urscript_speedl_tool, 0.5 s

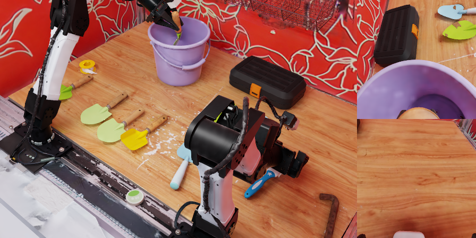R 304 788 771, 70 44 57, 67 -13 -73, 92. L 0 633 1188, 76 59 -28, -56 36 -75, 21. Camera 856, 0 66 75, 100 -1 0

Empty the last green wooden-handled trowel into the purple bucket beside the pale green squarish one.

speedl(in_tool([0.000, 0.000, 0.000, 0.00, 0.00, 0.00]), a=5) # right
rq_move(0) # right
speedl(in_tool([0.000, 0.000, 0.002, 0.00, 0.00, 0.00]), a=5) # left
rq_move(227) # left
